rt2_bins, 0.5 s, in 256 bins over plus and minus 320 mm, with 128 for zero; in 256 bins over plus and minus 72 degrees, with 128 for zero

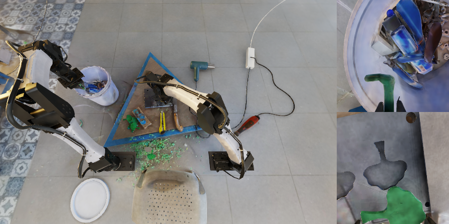R 373 49 114, 19 -4 -98, -12 -99 2, 59. L 398 505 227, 2 7 -100, 72 -69 -3, 11. Camera 60 30 799, 31 0 -95, 0 -100 0

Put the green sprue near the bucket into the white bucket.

0 128 131 117 127 129 129 204 145 121 90 133 123 153 255
